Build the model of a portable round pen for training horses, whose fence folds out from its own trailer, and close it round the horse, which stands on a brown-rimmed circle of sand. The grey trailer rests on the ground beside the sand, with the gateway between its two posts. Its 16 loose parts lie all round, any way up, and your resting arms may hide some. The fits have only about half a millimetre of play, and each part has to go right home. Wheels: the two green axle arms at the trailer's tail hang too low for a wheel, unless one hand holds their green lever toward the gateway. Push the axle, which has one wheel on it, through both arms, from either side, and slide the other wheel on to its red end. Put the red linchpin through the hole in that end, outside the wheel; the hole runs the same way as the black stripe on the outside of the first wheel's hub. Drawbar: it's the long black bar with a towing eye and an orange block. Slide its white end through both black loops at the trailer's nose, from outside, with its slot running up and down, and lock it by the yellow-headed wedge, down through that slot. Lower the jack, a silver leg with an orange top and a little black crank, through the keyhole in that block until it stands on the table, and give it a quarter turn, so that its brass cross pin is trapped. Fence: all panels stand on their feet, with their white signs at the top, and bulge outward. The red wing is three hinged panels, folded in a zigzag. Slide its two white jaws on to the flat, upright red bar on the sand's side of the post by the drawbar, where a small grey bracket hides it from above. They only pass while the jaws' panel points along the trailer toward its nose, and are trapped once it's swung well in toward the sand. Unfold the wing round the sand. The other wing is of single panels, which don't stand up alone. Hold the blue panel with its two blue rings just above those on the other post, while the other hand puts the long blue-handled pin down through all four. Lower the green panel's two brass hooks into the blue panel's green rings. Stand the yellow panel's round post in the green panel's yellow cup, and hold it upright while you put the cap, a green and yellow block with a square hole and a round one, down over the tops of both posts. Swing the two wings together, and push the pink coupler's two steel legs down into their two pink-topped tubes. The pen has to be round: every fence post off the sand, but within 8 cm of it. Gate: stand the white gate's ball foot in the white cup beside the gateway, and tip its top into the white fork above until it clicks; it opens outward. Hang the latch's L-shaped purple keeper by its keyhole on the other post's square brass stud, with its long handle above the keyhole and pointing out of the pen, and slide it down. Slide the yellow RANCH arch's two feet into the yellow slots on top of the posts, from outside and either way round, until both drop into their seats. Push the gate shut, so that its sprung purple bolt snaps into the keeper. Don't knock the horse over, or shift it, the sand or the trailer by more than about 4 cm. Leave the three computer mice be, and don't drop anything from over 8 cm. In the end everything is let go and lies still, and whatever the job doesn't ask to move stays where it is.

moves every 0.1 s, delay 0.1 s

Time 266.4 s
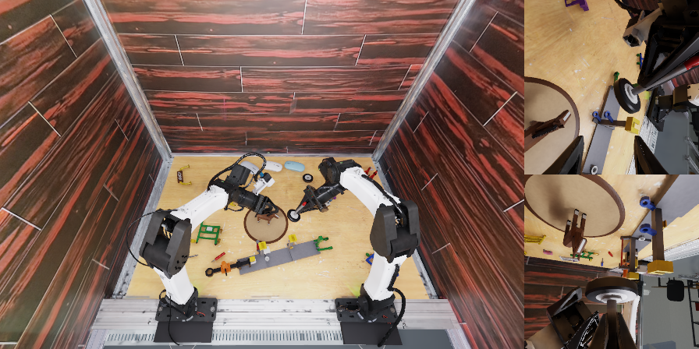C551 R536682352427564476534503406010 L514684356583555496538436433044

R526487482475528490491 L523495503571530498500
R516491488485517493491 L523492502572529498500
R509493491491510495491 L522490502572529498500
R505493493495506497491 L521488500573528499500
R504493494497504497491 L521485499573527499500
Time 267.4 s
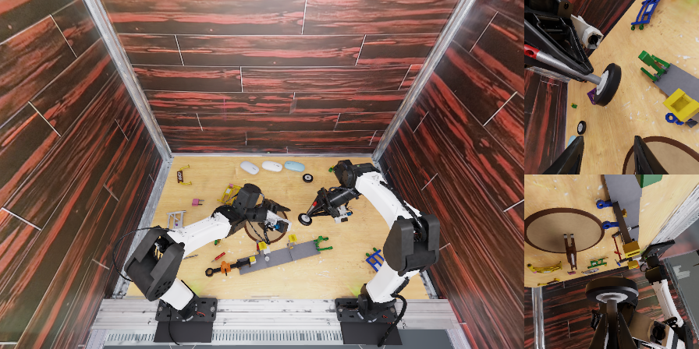C551 R543677347427566481504476403010 L525682348588543518476575438044

L511488489539511499500
L508490495524507499500
L507492498515504498500
L506492501509502498500
L505493501506501498500
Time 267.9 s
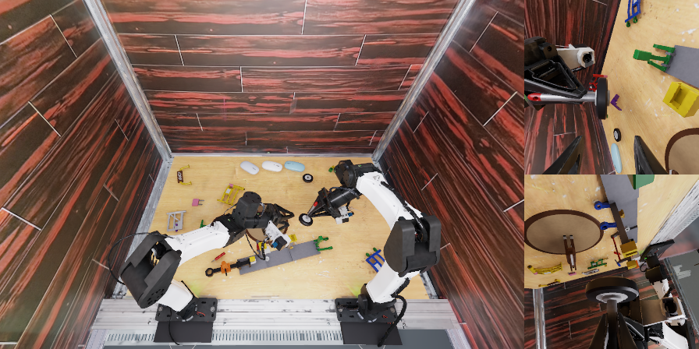C551 R544677347427566481503475403010 L527680344590538521469591472044

L505494500505500498500
L505494500504500498500
L505495500503500498500
L503497500
hold
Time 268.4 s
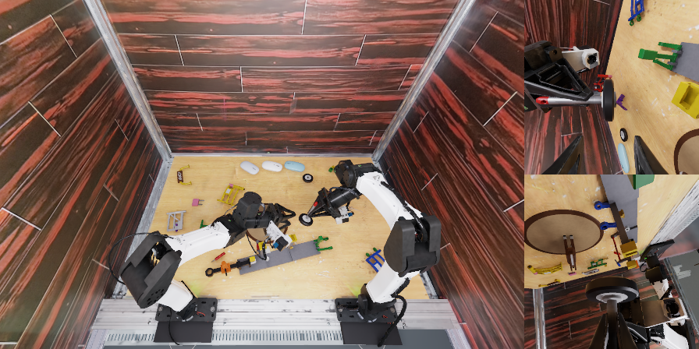C551 R544677347427566481503475403010 L528679345591535523470592477044

hold
L500502500
L500503499
L500503499
L500502500
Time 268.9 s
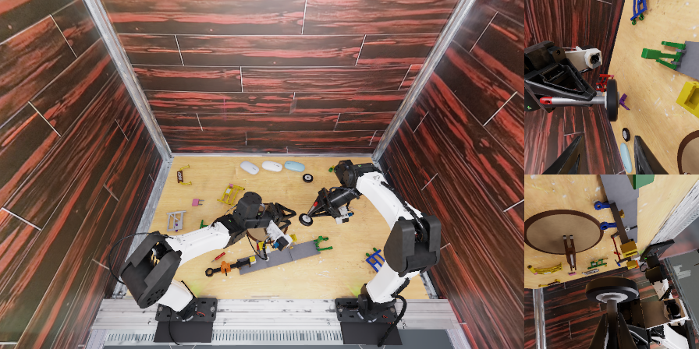C551 R544677347427566481503475403010 L528678345591534523471593478044

L500501500
hold
L503501500498501499500
L506502500498502498500
L508503501497503498500
L511505501497504498500
L512505501497504498500
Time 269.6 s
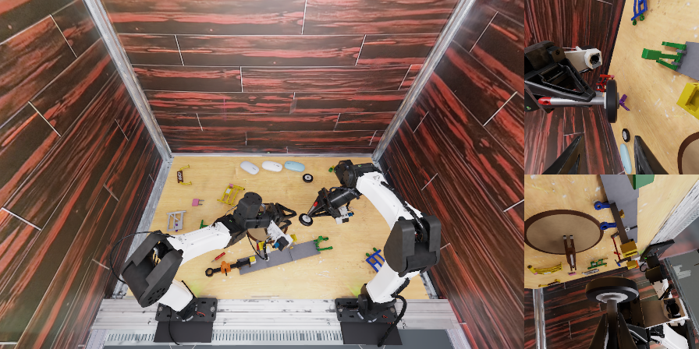C551 R544677347427566481503475403010 L529679345591534523471593477044

L513500501497504497500
L515497503499503497500
L516495504499502497500
L513496503500502497500
L511497504
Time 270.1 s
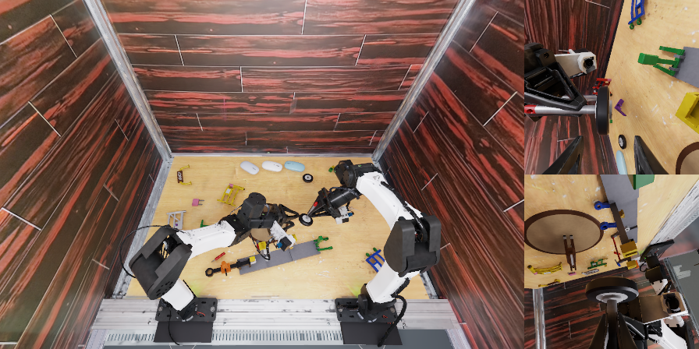C551 R544677347427566481503475403010 L532682345592534520471592475044

L511498505
L511498504
L513498504
L513498505
L511498506
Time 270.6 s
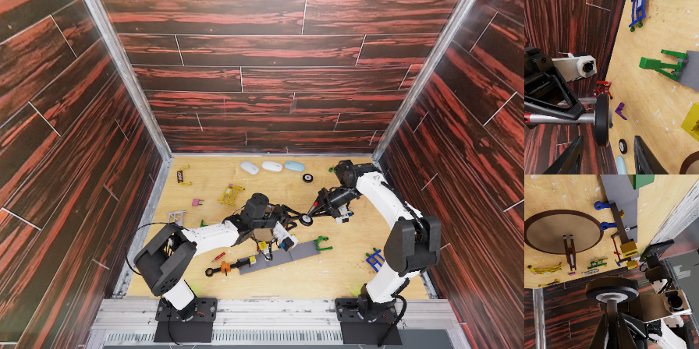C551 R544677347427566481503475403010 L535683345592534518471593476044

L507498506
L505497505
L505497505
L504497505
L504497505
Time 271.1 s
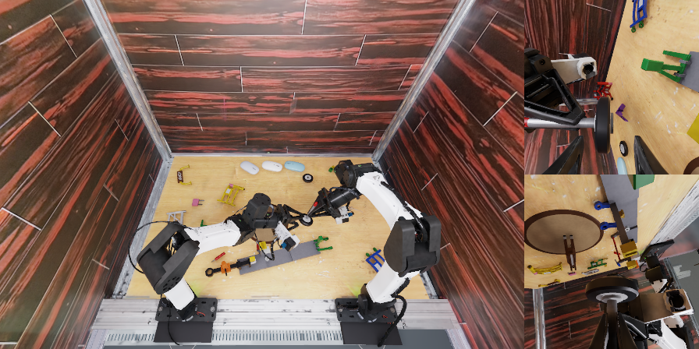C551 R544677347427566481503475403010 L536683345593533518471593476044

L504498504
L502499503
hold
hold
hold
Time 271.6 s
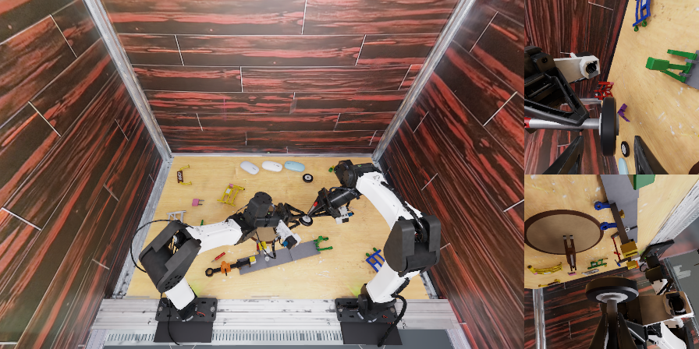C551 R544677347427566481503475403010 L537682346593533519472593476044

L500500500500500501469
L500500500500500501469
L500501500500500501470
L500500500500501500486
L500499500500501500489
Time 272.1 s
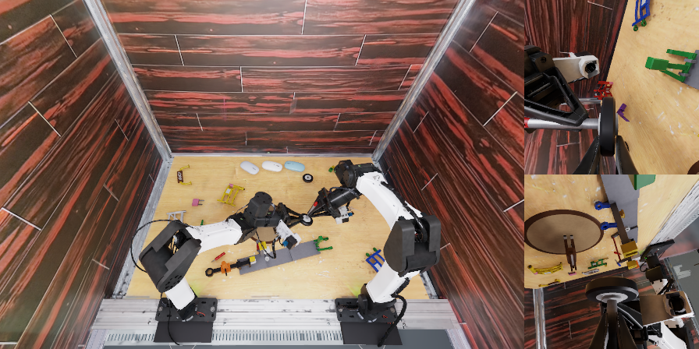C551 R544677347427566481503475403010 L537682346592533519472593475012

L500499500500501500489
L500499500500500500489
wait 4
R500500498500499500520
R500500496500498500520
R506495497501497500516
R512490498501496500500
R516484506510493503516
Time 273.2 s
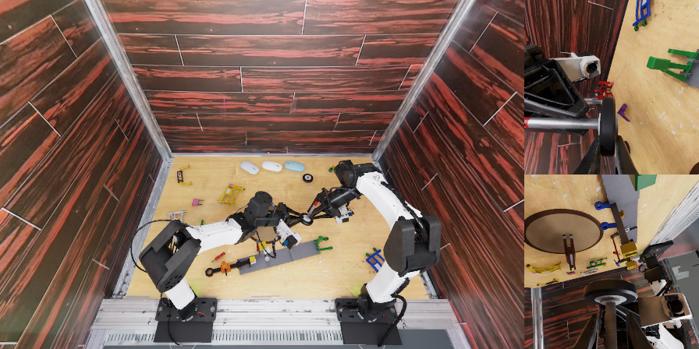C551 R544677346427566480505476403028 L537682347593533519472593476011

R519479516520490505516
R513481522538482508509
R506484525551476510500
R500486525561471511500
R498484524568469511500
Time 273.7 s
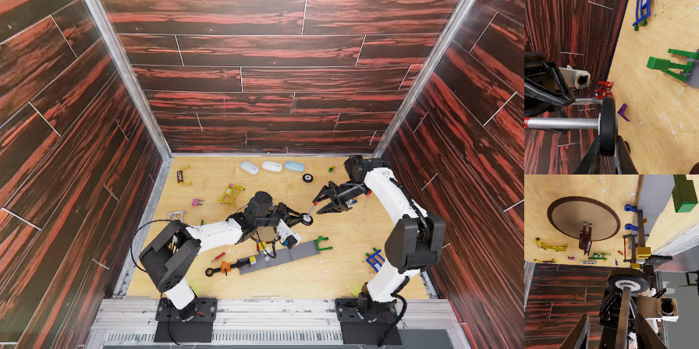C551 R550674353425566489522509403044 L537682347593533519472593476011

R497479522572468509500
R497476522574468507500
R496474522575469505500
R497473521576469504500
R497471519576470501500
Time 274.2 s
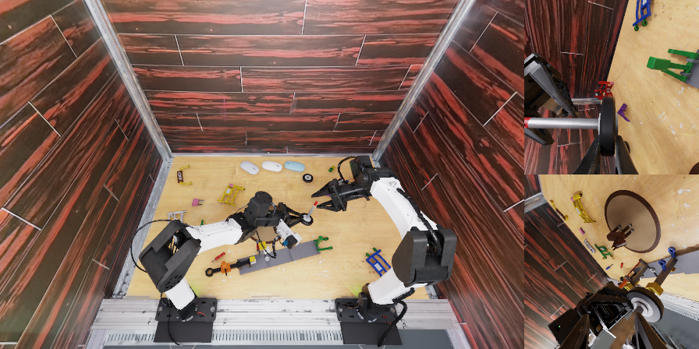C551 R549672358420559508548572449044 L537682347593533519472593476011

R498468518578471499500
R498465515579472497500
R498463513579473496500
R498461510580474494500
R499461508580475493500
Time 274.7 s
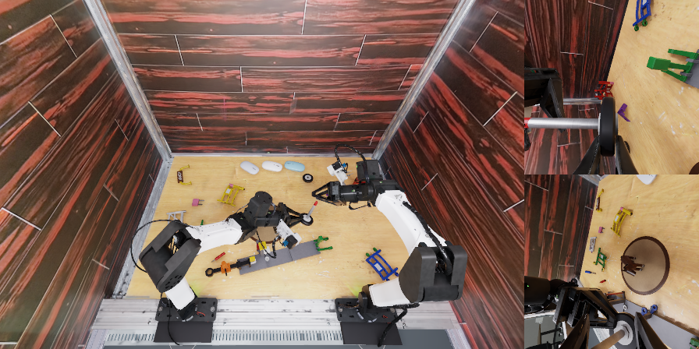C551 R549667361415547525553578533044 L537682347593533519472593476011

R499460505581476491500
R499459503581477490500
R499459499582479488500
R500459496582481487500
R500460492582483486500 L500500499498500500490
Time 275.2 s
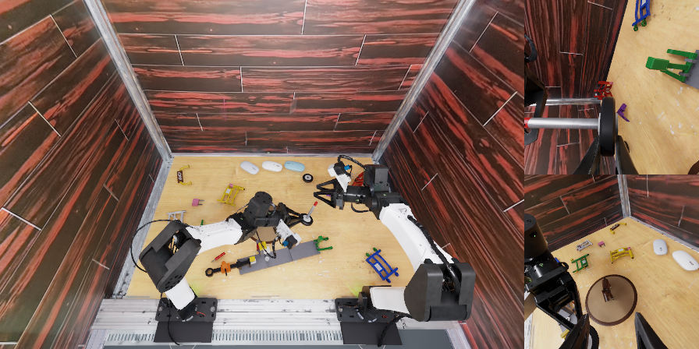C551 R549660361412532535541515590044 L537682346592533519472593475011

R500459490581484486500 L500500498495500499490
R501462488578486486500 L500497500481496496490
R501464486575487486500 L500493502468492493490
R501472486559491489500 L501487503453488489490
R501477486545494492500 L502479507443485486490
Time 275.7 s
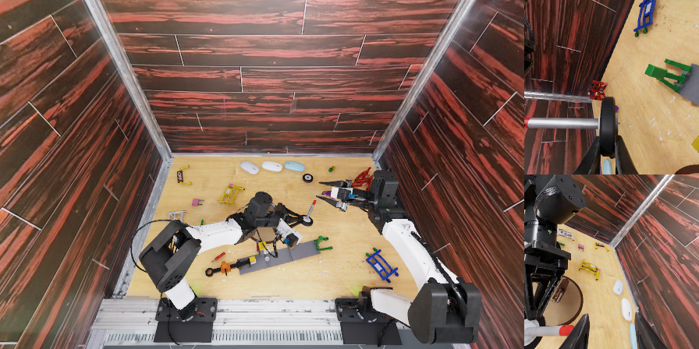C551 R549653357409516538520436574044 L537683346592534517476587456011

R501482490529497495500 L503472511437483484490
R501484494519498497500 L503468513434483483490
R501485497513499499500 L502469511433484484490
R501487498510500500500 L501471510432485485490
R501487498508500500500 L501472509432486486490
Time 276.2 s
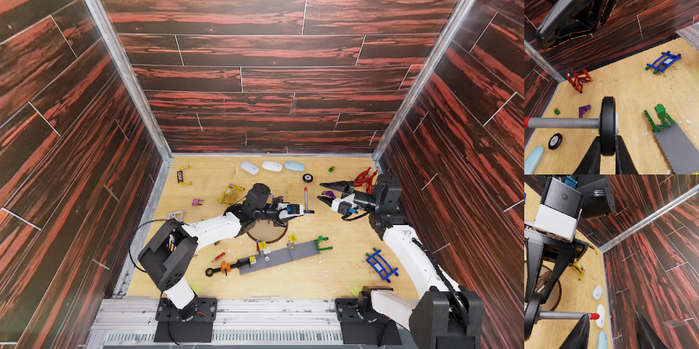C551 R549651355408512538512418556044 L537675349595529514503534406011

R502488498507500500500 L501472509431486487490
R501489498506500500500 L500472510431487487490
R501491499504500500500 L499472510431487488490
R500494499 L498473510431488489490
R500497500 L498473510431489490490
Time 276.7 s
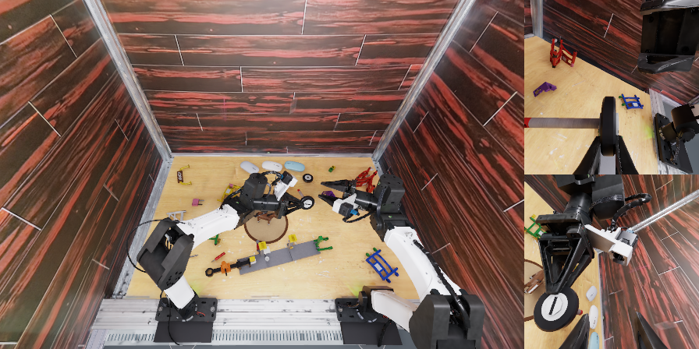C551 R549648354408510538512415551044 L536666353596525509521451415011

R500497501 L498472509431490490490
R500498501 L497473509431490491490
R500498501 L497474509431491492490
R500498501 L496475509430492493490
R500498501 L496475509434493493490
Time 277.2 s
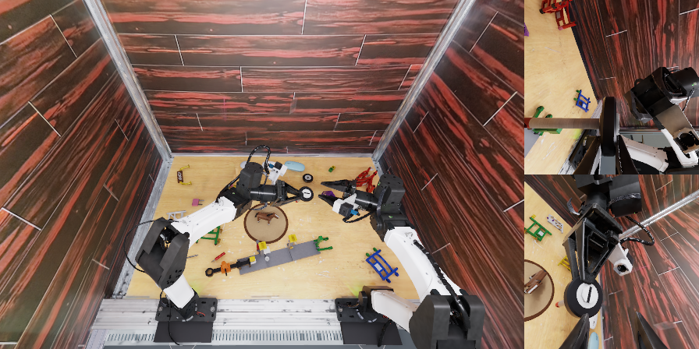C551 R549648354408509538512415550044 L534657355598520505521403484011

L495476509437494494490
L496479509452495495490
L497481510467497496490
L498487508481498498490
L500491506490499499490
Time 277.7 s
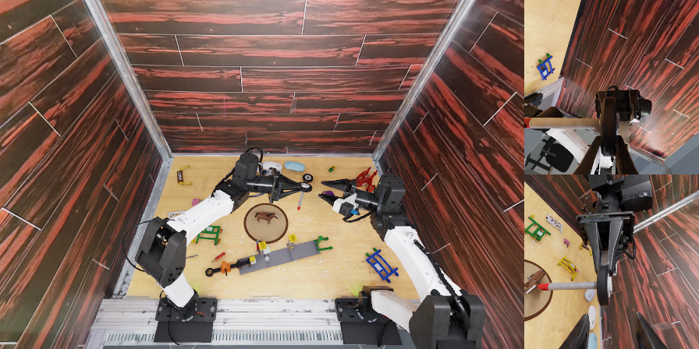C551 R549647355408509538512414550044 L532649358599516502513412546011

L500495505496500499490
L501496505
L501495505
L501495506
L501496505
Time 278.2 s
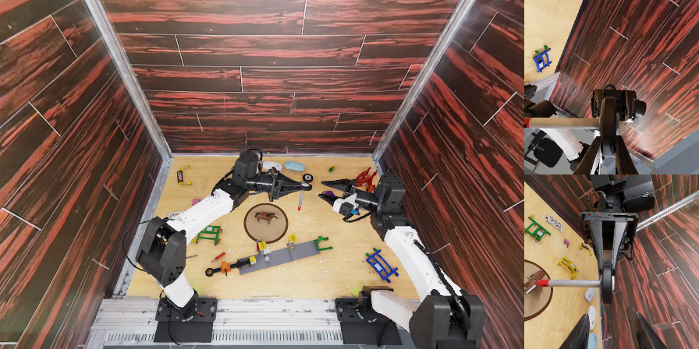C551 R549647355408509538512414550044 L532648358599516501513416552011

L500497503
L500498501
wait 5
R496501503
R492502505498501500500
R490502507497502500500
R488501507498502500500
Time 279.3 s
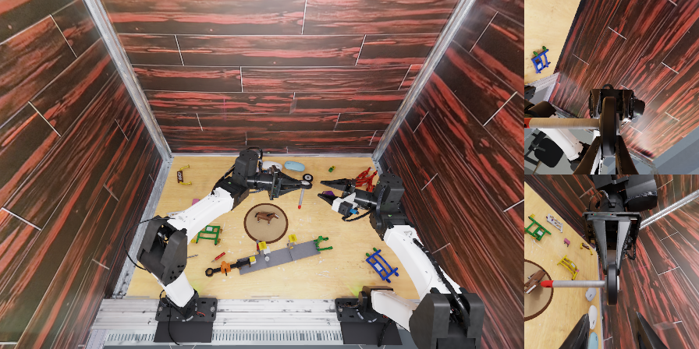C551 R548648355408510538512415551044 L532648359599515501513415551011

R489499507
R490499508
R493498506
R493497506
R493497505
